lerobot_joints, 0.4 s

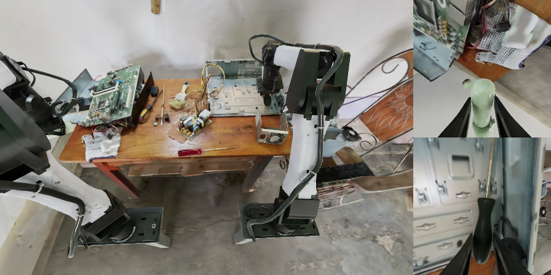R joints -3 132 110 -51 16 -4, 516 -305 53, 28 -27 -92, -7 -96 26, 31. L joints 38 95 76 -56 -2 95, 279 460 126, 18 20 -96, -81 -53 -26, 35. Camera -81 5 560, 58 -4 -81, -4 -100 2
{"right_j1.pos": -3.5, "right_j2.pos": 132.3, "right_j3.pos": 110.2, "right_j4.pos": -50.6, "right_j5.pos": 15.6, "right_j6.pos": -3.7, "right_grip.pos": 34, "left_j1.pos": 38.2, "left_j2.pos": 95.3, "left_j3.pos": 76.5, "left_j4.pos": -56.1, "left_j5.pos": -2.2, "left_j6.pos": 95.0, "left_grip.pos": 38}

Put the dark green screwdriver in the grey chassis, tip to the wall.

{"right_j1.pos": -3.7, "right_j2.pos": 133.4, "right_j3.pos": 108.2, "right_j4.pos": -49.1, "right_j5.pos": 13.7, "right_j6.pos": -4.5, "right_grip.pos": 0, "left_j1.pos": 38.2, "left_j2.pos": 95.3, "left_j3.pos": 76.5, "left_j4.pos": -56.1, "left_j5.pos": -2.2, "left_j6.pos": 95.0, "left_grip.pos": 0}
